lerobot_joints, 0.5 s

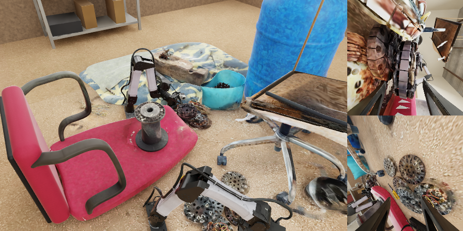R joints -38 118 97 -79 -39 -14, 348 -555 132, 29 59 -76, -35 -67 -65, 58. L joints 1 106 21 64 61 -73, 325 282 90, 48 -86 -17, 10 -14 99, 69. Camera -88 -1002 1112, 21 75 -63, 96 -27 0
{"right_j1.pos": -37.9, "right_j2.pos": 118.0, "right_j3.pos": 97.0, "right_j4.pos": -79.4, "right_j5.pos": -39.3, "right_j6.pos": -13.8, "right_grip.pos": 63, "left_j1.pos": 1.4, "left_j2.pos": 106.0, "left_j3.pos": 21.1, "left_j4.pos": 64.3, "left_j5.pos": 61.3, "left_j6.pos": -73.2, "left_grip.pos": 75}

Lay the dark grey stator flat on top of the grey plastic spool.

{"right_j1.pos": -38.7, "right_j2.pos": 117.5, "right_j3.pos": 98.6, "right_j4.pos": -81.3, "right_j5.pos": -38.2, "right_j6.pos": -14.7, "right_grip.pos": 62, "left_j1.pos": 1.4, "left_j2.pos": 105.9, "left_j3.pos": 21.0, "left_j4.pos": 66.0, "left_j5.pos": 59.9, "left_j6.pos": -74.4, "left_grip.pos": 76}
